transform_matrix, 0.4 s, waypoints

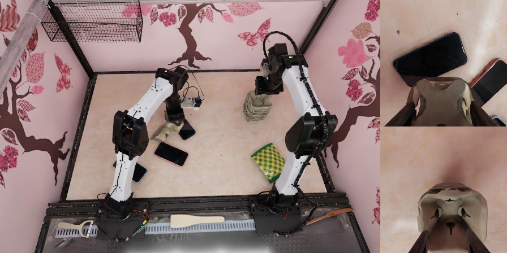R 437 -290 196, 28 3 -96, -1 -100 -4, 42. L 371 82 118, -6 -9 -99, -98 -16 7, 64. Camera -126 47 917, 49 -2 -87, -4 -100 0
right matrix: 0.960 -0.005 0.281 0.437 -0.016 -0.999 0.035 -0.290 0.281 -0.038 -0.959 0.196; gripper: 0.042
left matrix: 0.165 -0.984 -0.061 0.371 -0.984 -0.159 -0.086 0.082 0.075 0.074 -0.994 0.118; gripper: 0.064

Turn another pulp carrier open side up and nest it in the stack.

right matrix: 0.916 -0.189 0.354 0.404 -0.295 -0.914 0.278 -0.246 0.271 -0.359 -0.893 0.224; gripper: 0.041
left matrix: 0.431 -0.902 -0.021 0.366 -0.887 -0.420 -0.194 0.075 0.166 0.102 -0.981 0.146; gripper: 0.060
